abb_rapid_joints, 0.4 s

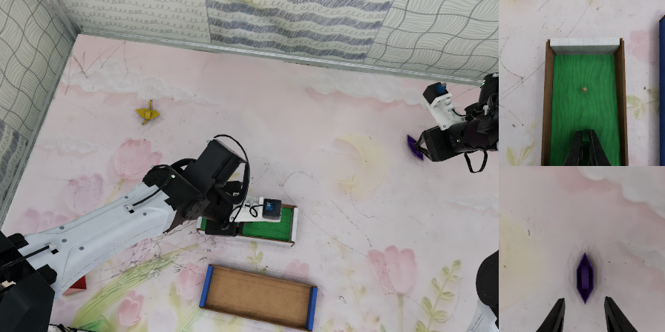R joints -8 135 118 -57 -13 -36, 529 -339 65, 29 18 -94, 50 -87 -1, 39. L joints -32 105 66 -30 22 53, 303 34 60, 5 -52 -85, -100 -3 -4, 7. Camera 150 12 767, 35 4 -94, 15 -99 1
T_ROB_R: MoveAbsJ [-8.0,135.3,118.5,-57.0,-12.8,-36.4], vmax, fine, tool0;
T_ROB_R: g_MoveTo 39.1;
T_ROB_L: MoveAbsJ [-32.0,105.2,66.4,-30.1,22.3,52.6], vmax, fine, tool0;
T_ROB_L: g_MoveTo 6.9;

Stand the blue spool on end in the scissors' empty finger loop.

T_ROB_R: MoveAbsJ [-8.0,135.3,118.5,-57.0,-12.7,-36.4], vmax, fine, tool0;
T_ROB_R: g_MoveTo 39.9;
T_ROB_L: MoveAbsJ [-31.0,107.9,63.7,-24.6,26.5,53.1], vmax, fine, tool0;
T_ROB_L: g_MoveTo 2.5;
